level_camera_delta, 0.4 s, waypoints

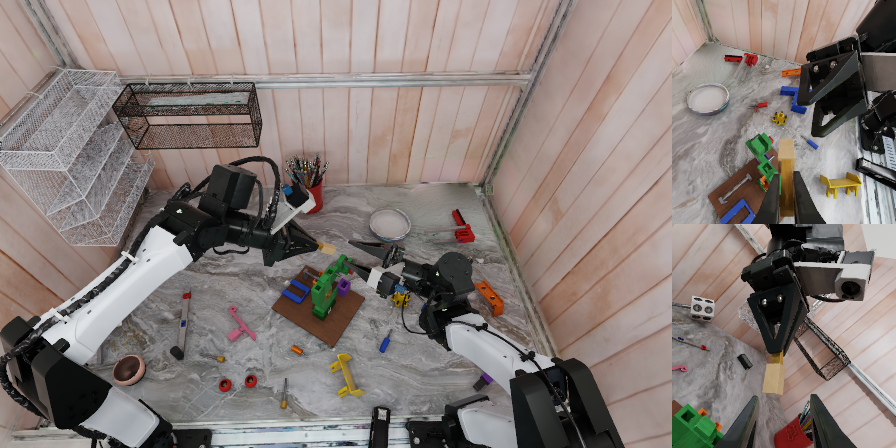R 28 574 393, -94 -15 31, 32 -72 61, 36. L -53 561 408, 85 52 13, 24 -15 -96, 8. Camera 858, 0 77 63, 100 1 0

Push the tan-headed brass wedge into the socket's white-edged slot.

R501510502494499499501 L499503503423454488492
